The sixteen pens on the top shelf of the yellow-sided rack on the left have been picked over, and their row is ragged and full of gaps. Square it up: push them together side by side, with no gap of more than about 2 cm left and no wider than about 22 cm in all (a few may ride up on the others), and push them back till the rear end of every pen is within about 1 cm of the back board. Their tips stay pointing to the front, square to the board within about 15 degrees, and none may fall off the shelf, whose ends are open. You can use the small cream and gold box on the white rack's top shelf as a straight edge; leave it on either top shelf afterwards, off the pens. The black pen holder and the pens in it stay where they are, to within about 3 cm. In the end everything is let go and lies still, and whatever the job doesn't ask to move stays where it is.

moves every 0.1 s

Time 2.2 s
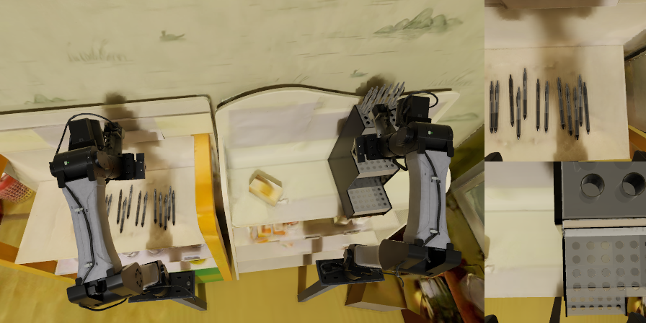C558 R593671366494588546599501511092 L419668351501588548600496506092

R488510499500495500500
R477519498500491500500
R467525498501487500500
R465520499504486500500
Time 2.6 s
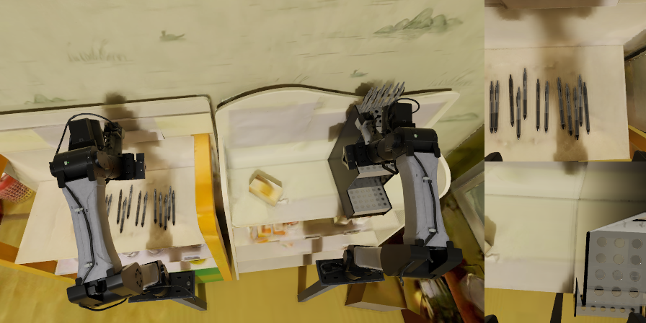C558 R586680364489591540598503520092 L419668351501588548600496506092

R465517501507486500500
R466517502507486500500
R465518502507486501500
R465518503506486501500
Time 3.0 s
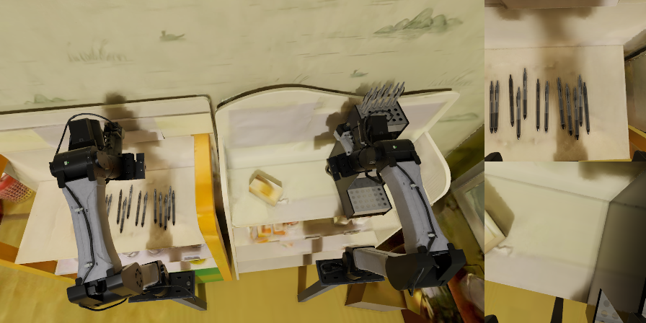C558 R574689362483591539593503536092 L419668351501588548600496506092

R465518504506486501500
R464518504506486501500
R464518503507486502500
R464518503507486502500
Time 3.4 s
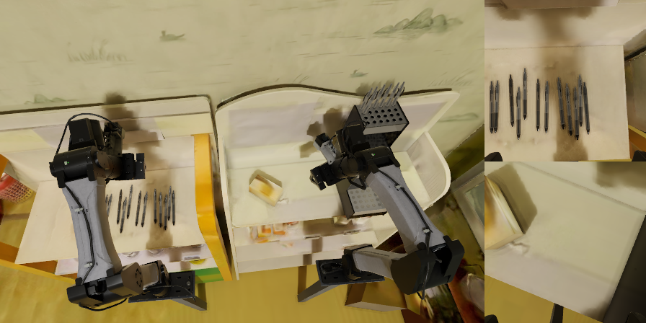C558 R563699361477591535587503550092 L419668351501588548600496506092

R464517503507486502500
R462517504507485503500
R462518504506485503500
R461521504505485502500
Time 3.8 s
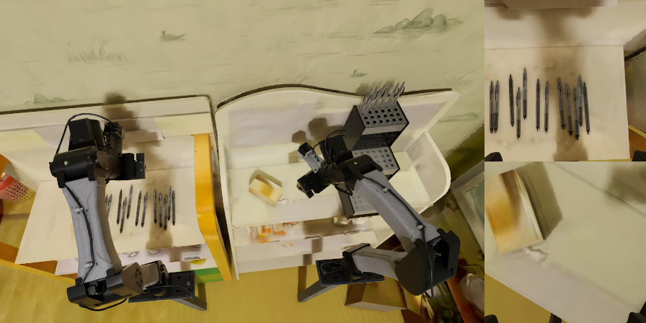C558 R552707360471590534578502562092 L419668351501588548600496506092

R460523504504484502500
R462523504504485502500
R472515505504488503500
R474511504504490503500
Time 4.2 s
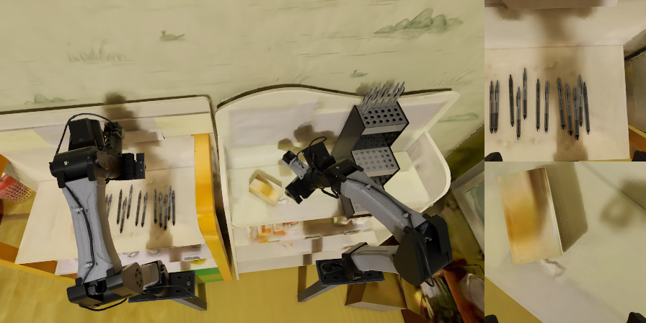C558 R543715360468590531570501572092 L419668351501588548600496506092

R476508503503490504500
R475510501502490503500
R479510500501491503500
R481508499501492503500
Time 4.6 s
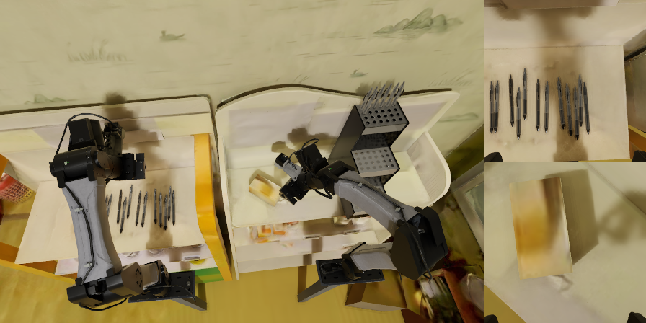C558 R538718360465589530565500576092 L419668351501588548600496506092

R483506498501492503500
R484506498501493503500
R485506498500493503500
R485506497500493502500
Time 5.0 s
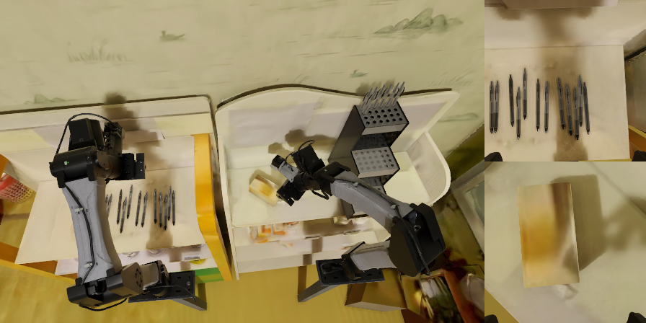C558 R535720360464589529562500578092 L419668351501588548600496506092

R485506497500493502500
R488504497500494502500
R491502497500495502500
R493501497500496502500
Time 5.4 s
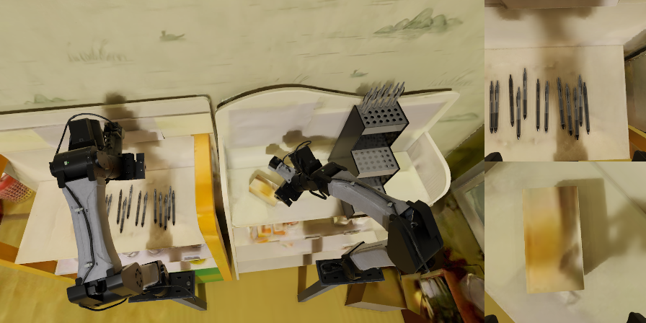C558 R534721360463589528560499580092 L419668351501588548600496506092

R493501497500496502500
R493501497499496502500
R493502497499496502500
R493501496499497502500
R493501496499497502500
R493501497500497503500
R493500497500497503500
R494501497499497502500
R494499497499497502500
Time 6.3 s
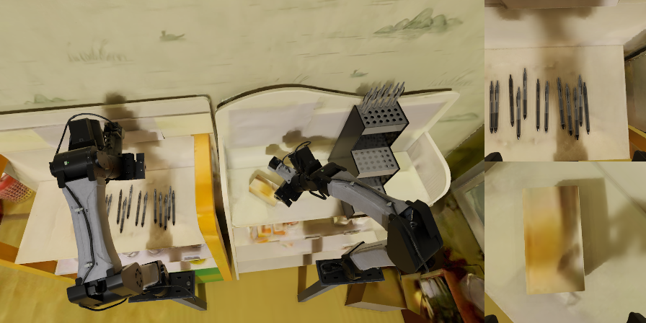C558 R534721360463589528560499580092 L419668351501588548600496506092

R493499497499497502500
R491514497499496502500
R489529498499495502500
R489527497499495502500
R487527500500494503500
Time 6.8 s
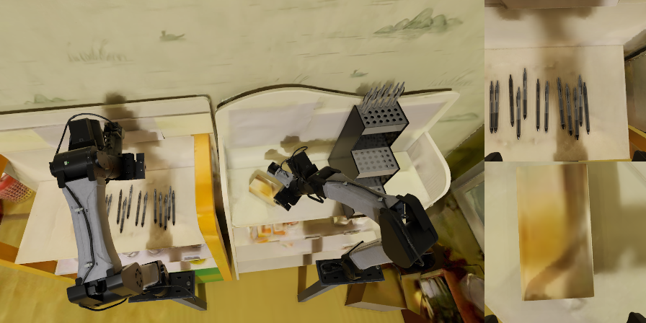C558 R534729359465590525559501581092 L419668351501588548600496506092

R483520504503494505500
R484517504503495505500
R484517503502495504500
R483512505502496504500
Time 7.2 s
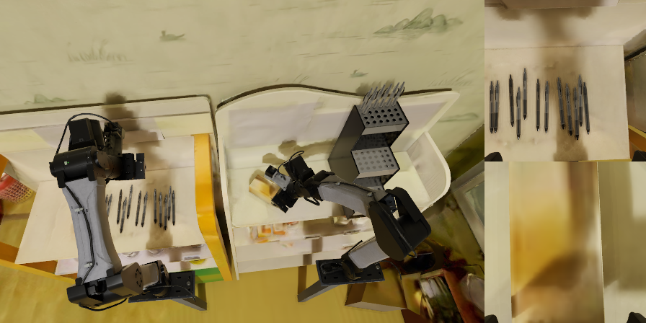C558 R532736360463589526558500582092 L419668351501588548600496506092

R483512505502496504500
R486509502501496503500
R488508501500497503500
R489507501500497503500
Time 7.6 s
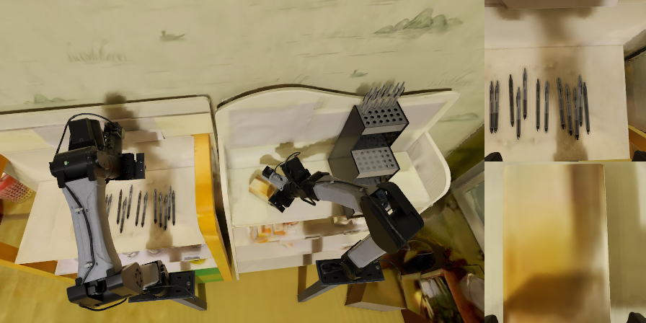C558 R529739362462589527557500582092 L419668351501588548600496506092

R489508501500497503500
R489508500500497503500
R488508500500497503500
R489509499499497502500
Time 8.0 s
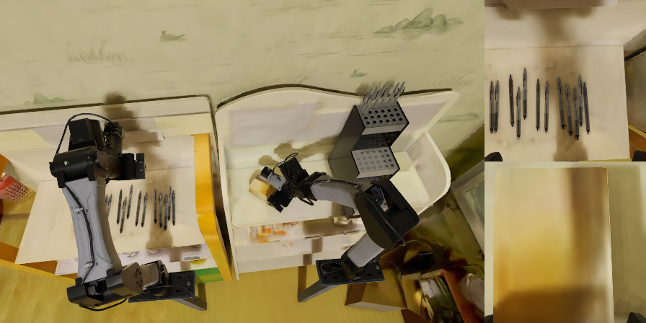C558 R528741363462588527557499582092 L419668351501588548600496506092

R490506498499498502500
R492503498499498502500
R492500498500498503500
R493500498500498503500
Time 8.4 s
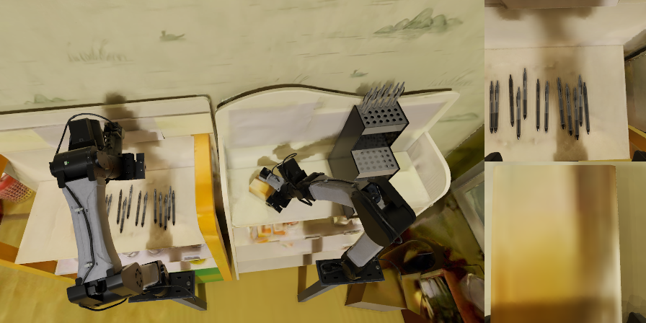C558 R527743363462588527556499583092 L419668351501588548600496506092

R494500498500498502500
R494501497
R494501497
R494501496
R495501497
R495501497
R495501497
R495501497
R495501497
R495501497
R496501497
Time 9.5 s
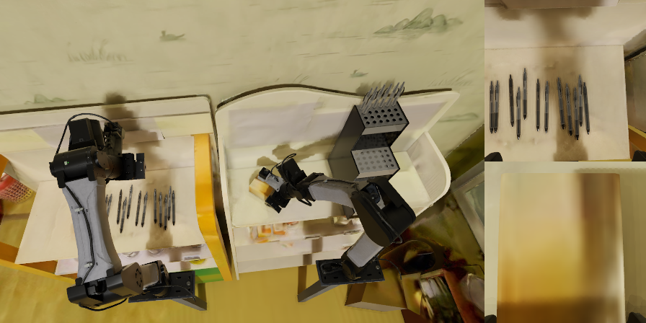C558 R526742363461588527556499583092 L419668351501588548600496506092

R497501498
R498501498
R498501498
R499501498
R499501498
R499501498
R499501498
R499501498
R499501498
hold
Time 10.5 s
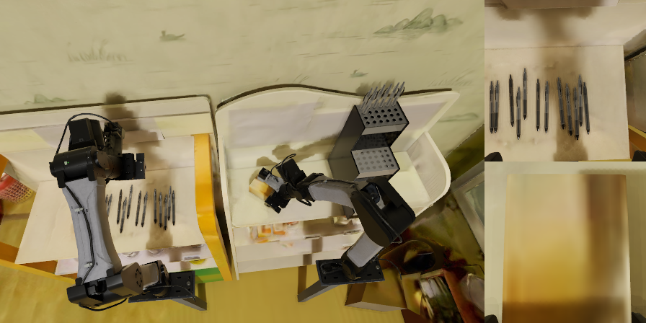C558 R526742363460588526555500584092 L419668351501588548600496506092

hold
hold
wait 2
R500501501500500500460
R500500501500500500460
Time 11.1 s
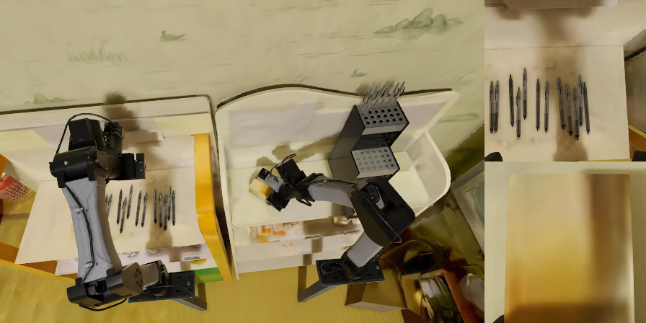C558 R526743362460588526555501584067 L419668351501588548600496506092

R500500501500500500460
R501500500500500500460
R501500500500500500460
R501500500500500500460
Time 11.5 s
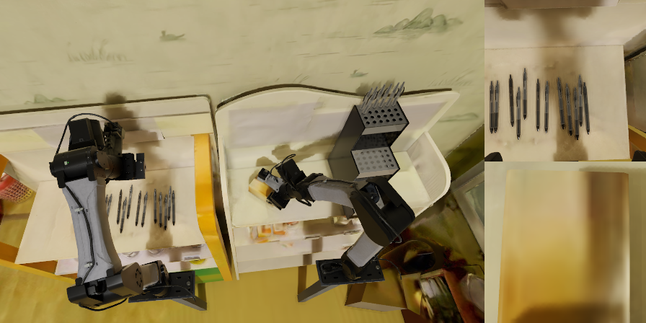C558 R526743362460588526555501584061 L419668351501588548600496506092

hold
R500485501500500501490 L507497498502499496500
R499470502501500502490 L514495496505499491500
R498455503 L520492494507498487500
R497453504502500503490 L520491493508498488500
R495444504502501506490 L522487494510498487500
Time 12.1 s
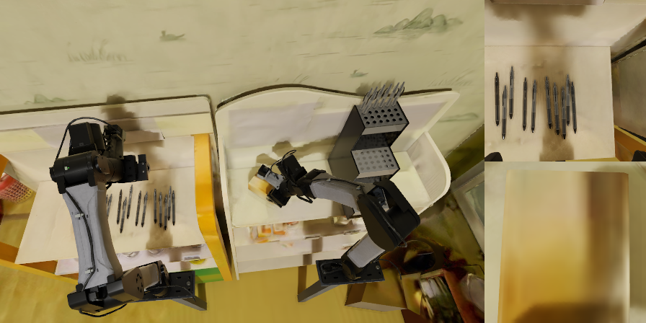C558 R525736362459588525554501584061 L423667349507586551599487507092

R497443499500501508490 L523487495510498486500
R498440495498501510490 L526487496511498484500
R498447496498501510490 L522488497509498486500
R499447494497501511490 L522486497510498486500
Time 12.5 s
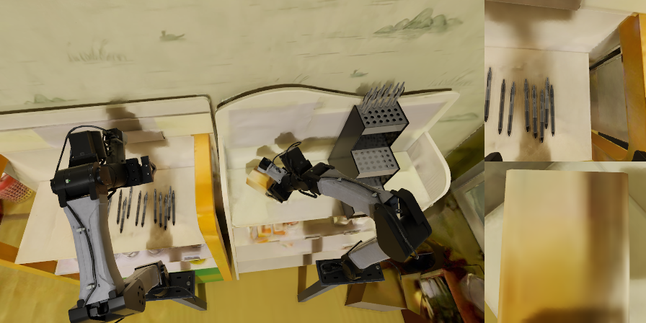C558 R523723361452585523553507584061 L428665347516581557597476508092

R500446492495501512490 L523485497510498485500
R499440489495501514490 L525486496511498484500
R499444491497501513490 L522486497510498486500
R498443489496501514490 L522485497510498485500
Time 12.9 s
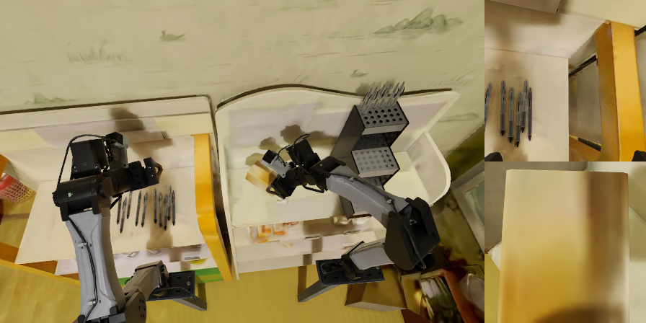C558 R523712359444581519552516584061 L434663345523574563593464508092

R499443486495500515490 L522484498511498485500
R500439485494500516490 L524485497511498483500
R500444487496500514490 L521485498510498486500
R498443486496500515490 L520483499511498485500
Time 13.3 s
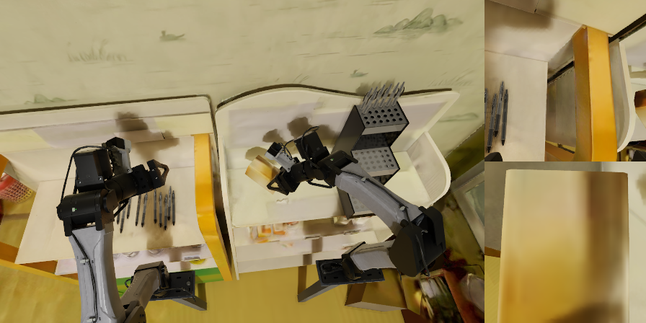C558 R522700356435575515550527582061 L440662343531566568587452507092

R497442484494499516490 L521483499511498485500
R496437482493499517490 L522483498511497483500
R497443485495499515490 L519482498510498486500
R495442483494499516490 L517481499511497485500
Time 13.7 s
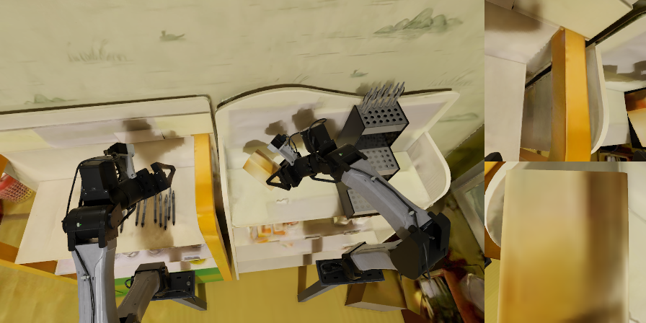C558 R520688354427567510546539580061 L445660342537558573581441506092

R493442482492498517490 L518481499511497484500
R491436482491498518490 L521482498512497482500
R486434483489498519490 L521479497513496480500
R483437484486497519490 L519477498513494479500
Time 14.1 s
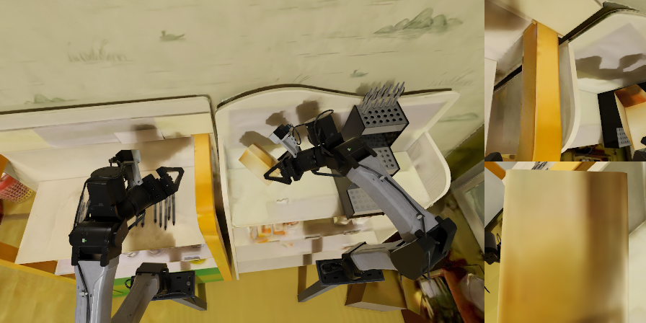C558 R517673351417556504538551577061 L453659339546546576570429500092

R484449485486497517490 L513477500512493481500
R480455487483496516490 L511476501512491479500
R475455487482495516490 L510475501513490477500
R476456490486496515490 L508478503511491480500
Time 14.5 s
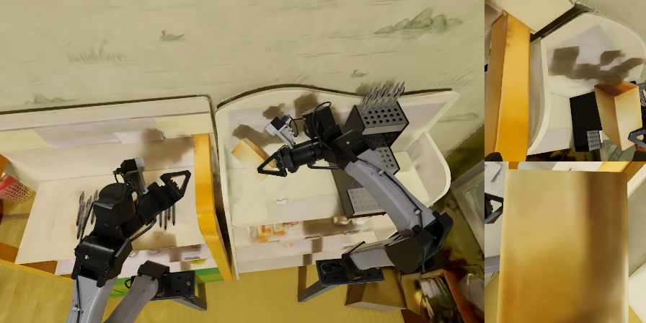C558 R511665349411546493531569566061 L460657335553532579557418495092

R473453492486496516490 L505477503511490479500
R470450495486496517490 L504474503512489476500
R473453497489496516490 L502476501511490479500
R471452499488496517490 L499475501511489477500
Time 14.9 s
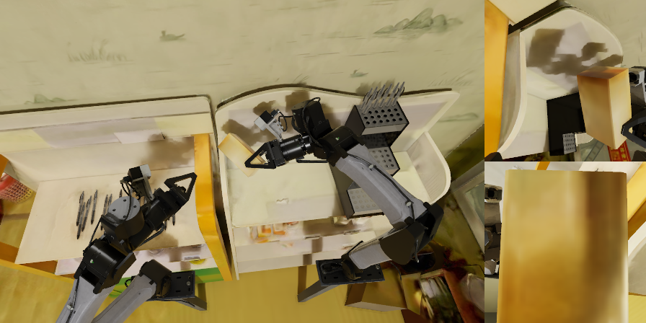C558 R502658348407535485522582553061 L465656334555519581543410492092

R469450499487496518490 L497474502511488475500
R472452499490496517490 L496477501510489477500
R470450500490496517490 L496476501509490475500
R469446501489497518490 L494475501509489473500
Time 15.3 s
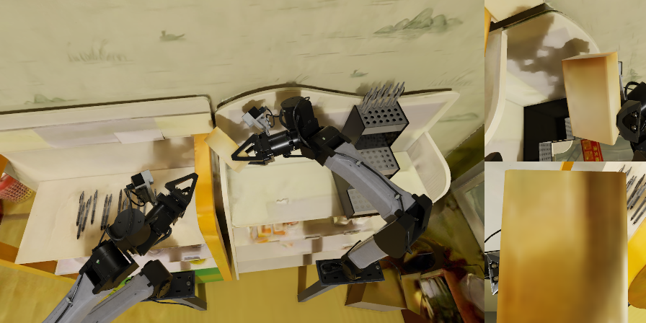C558 R492652348405522478512592538061 L468656333554506584528405489092

R472448502491497517490 L493477501508490475500
R479468502489499510490 L496476501508491473500
R486483504488500504490 L495475503508490471500
R492489503491501502490 L494477502507491474500
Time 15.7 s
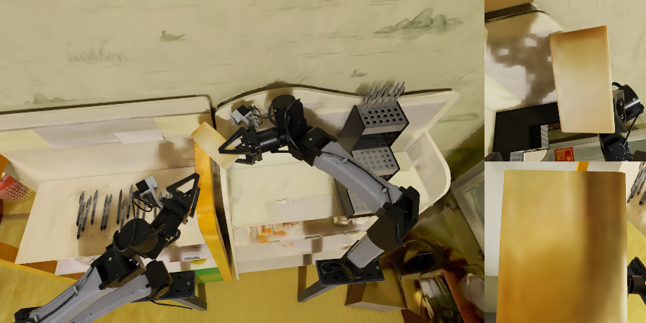C558 R485650349404514475509597522061 L471655332551493585511402485092

R495489502495501502490 L494476508506492478500
R498485500500500503490 L493473514506493482500
R499484499502500504490 L497478516504494486500
R499484500503500504490 L503485515503497490500
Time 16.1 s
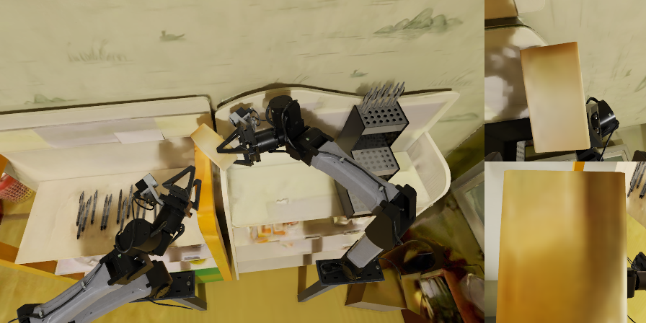C558 R484651350404514475510598515061 L470651336544484588500402482092

R499484500504500504490 L506489510503500492500
R499485500504500504490 L504488508503501492500
R499485500504500504490 L504489506503501493500
R499485499504500504490 L505490506503501493500
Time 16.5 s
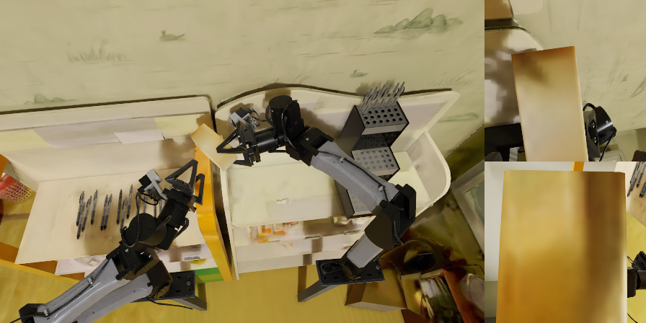C558 R484651350404514475511598514061 L472650339542482589496402481092

R499485499504500504490 L506490506502502494500
R499485500505500504490 L504491505502501494500
R499485500505500504490 L502491502502501495500
R499485500505500504490 L500490500503501495500
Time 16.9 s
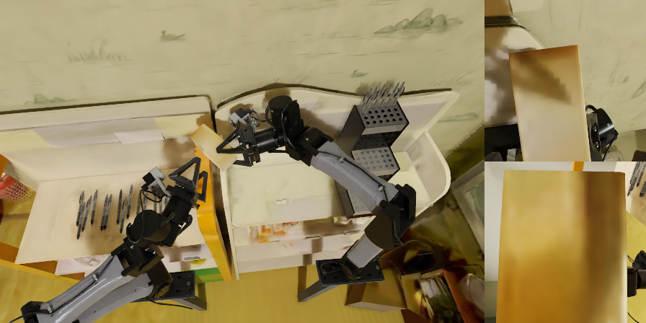C558 R484651350404514475511598514061 L473650341542482589495402482092

R499485500505500504490 L499490499503501495500
R500484500505500505490 L499491499503501496500
R500484500505500505490 L499492499502501496500
R500485500505500504490 L499493499502501496500
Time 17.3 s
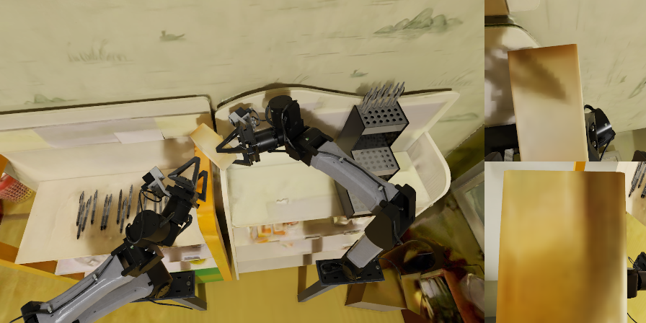C558 R484651350404513475510598515061 L473649341542481589494402481092

R500487499504500504490 L499493499502501496500
R500487499504500503490 L499493499502501497500
R500487499504500503490 L499493499502501497500
R500487499504500503490 L499493499502501497500
R500488500504500503490 L499493499502501497500
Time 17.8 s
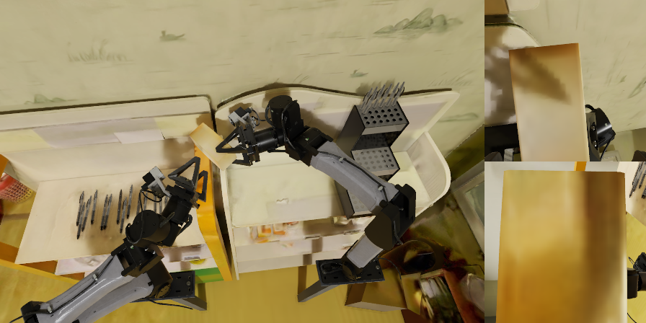C558 R484651350404513475510598515061 L473649341542480589494402481092

R501488500504500503490 L499493500502501497500
R501487500504500503490 L499493500502501497500
R501488500504500503490 L499494499502501497500
R501488500504500503490 L499494499502501497500
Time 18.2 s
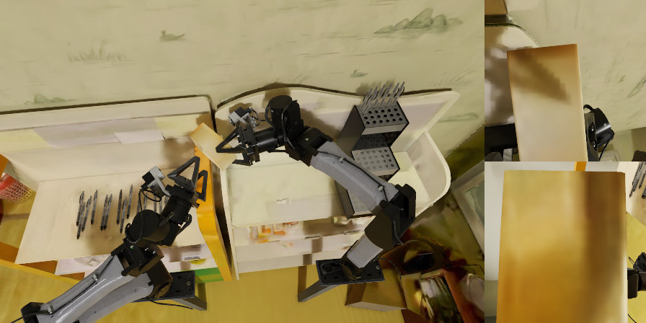C558 R484651350404513475510598515061 L473649341542480588494402481092

R501488500504500503490 L499495499501500497500
R501488500504500503490 L499495499501500497500
R501488500504500503490 L499495499501500497500
R500488500504500503490 L499495499501500497500
R500488500504500503490 L499495499501500497500
R500491500503500502490 L499495499501500497500
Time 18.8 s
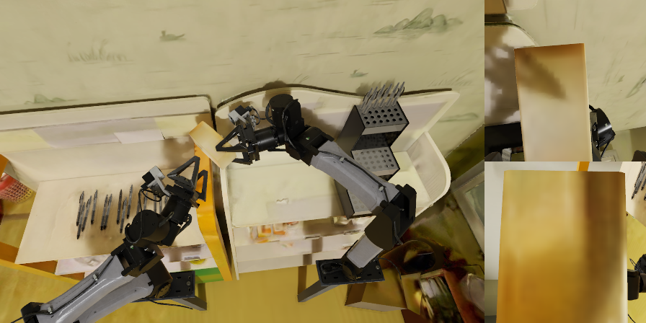C558 R483649350404512475508598516061 L473648341542479588493402481092

R501494499 L498495500
R501495500 L498497500
R500496499 L499498500
R501495499
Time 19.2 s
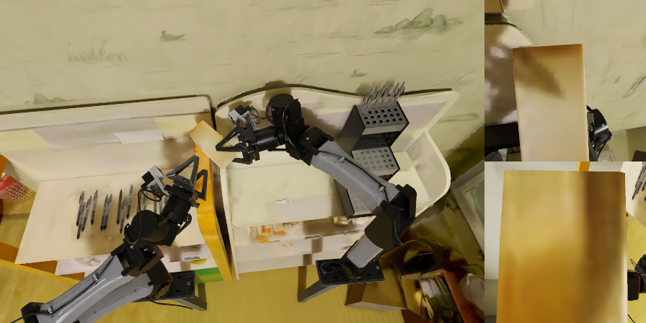C558 R483649350404512475508598517061 L473648340542478588491402480092

R501496499
R500496499
R500496499
R501496499
R501496499
R501496500
R501496500
R500496499 L503502511499500499500
R500496499 L506505521497501497500
R501495499 L511505528497501498500
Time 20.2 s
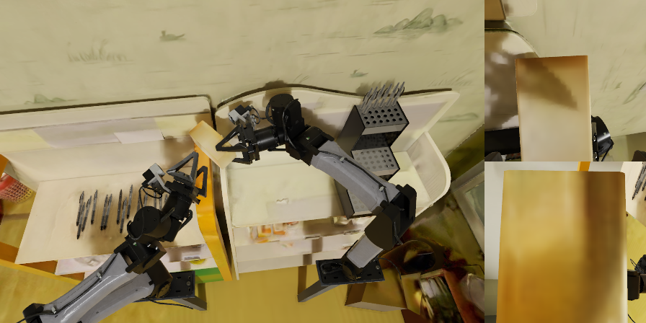C558 R483649350404512475508598517061 L473649345539480590491402482092

R501496500 L515501526498503498500
R500496499 L513493514500505497500
R500496499 L510484510503504496500
R500495498 L509481510503504496500
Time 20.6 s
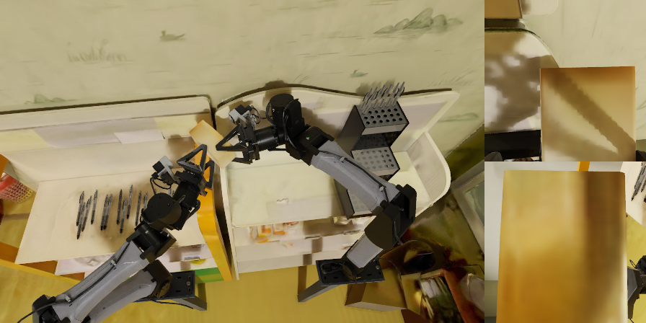C558 R484649350404512476508598517061 L477652352541483590491401486092

R500495498 L508481512503503497500
R500495498 L506482508503502497500
R500495498 L505482505503502497500
R500495498 L505485505503502498500
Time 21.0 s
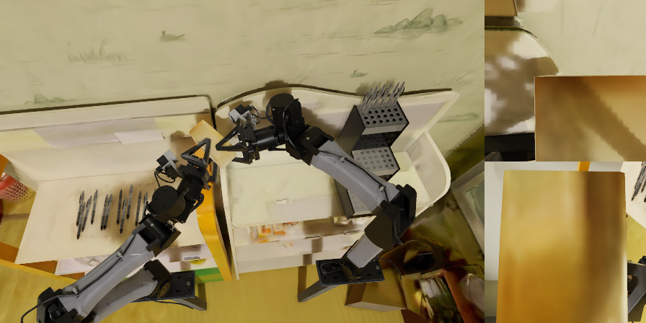C558 R484648350404512476508598517061 L479652355541483590490401486092

R500496498 L505485506503502498500
R500497498 L505487507502502499500
R500499498 L505488507
R500499498 L505488508
